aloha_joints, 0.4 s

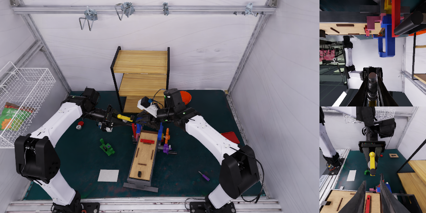R joints 30 90 77 -19 -49 -28, 308 20 278, 10 93 -35, 99 -10 3, 31. L joints -10 99 87 -65 67 -101, 315 94 245, -6 -92 -38, 99 -9 5, 20. Camera -139 -67 873, 66 0 -75, -1 -100 0
[-0.170, 1.736, 1.514, -1.128, 1.170, -1.771, 0.21, 0.521, 1.574, 1.336, -0.331, -0.862, -0.492, 0.34]

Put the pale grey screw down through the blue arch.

[-0.170, 1.737, 1.514, -1.125, 1.170, -1.771, 0.00, 0.573, 1.627, 1.379, -0.299, -0.817, -0.476, 0.34]
